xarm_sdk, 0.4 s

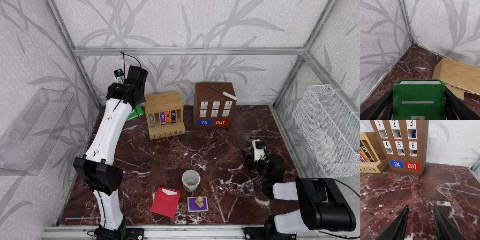R 351 -279 87, 92 23 -31, 24 -97 0, 49. L 458 284 333, 62 42 -67, 53 -85 -4, 79. Camera -119 59 889, 64 0 -77, -1 -100 0
right.set_servo_cartesian([350.5, -279.2, 87.4, -179.3, -71.9, 13.5])
right.set_gripper_position(444)
left.set_servo_cartesian([458.3, 283.8, 333.2, -177.0, -48.1, 29.9])
left.set_gripper_position(719)

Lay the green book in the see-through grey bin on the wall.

right.set_servo_cartesian([350.4, -279.2, 87.3, -179.3, -71.9, 13.5])
right.set_gripper_position(451)
left.set_servo_cartesian([423.4, 335.3, 383.4, -178.2, -52.9, 36.8])
left.set_gripper_position(349)
